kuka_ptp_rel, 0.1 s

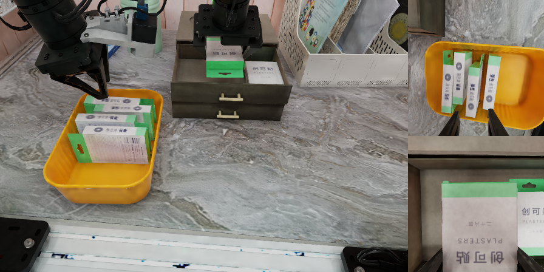R joints 43 113 97 -56 16 37, 355 -28 132, 39 2 -92, 7 -100 1, 71. L joints -34 68 57 -63 4 47, 192 156 152, 18 -22 -96, -98 -15 -15, 31. Camera -163 -16 397, 73 3 -69, 7 -100 3

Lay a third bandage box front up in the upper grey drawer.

R: PTP_REL {A1 -0.05, A2 0.09, A3 0.14, A4 -0.14, A5 -0.17, A6 -0.19}
R: GRIP(67.1)
L: PTP_REL {A1 0.18, A2 0.18, A3 -2.33, A4 1.44, A5 0.54, A6 -0.02}
L: GRIP(30.1)
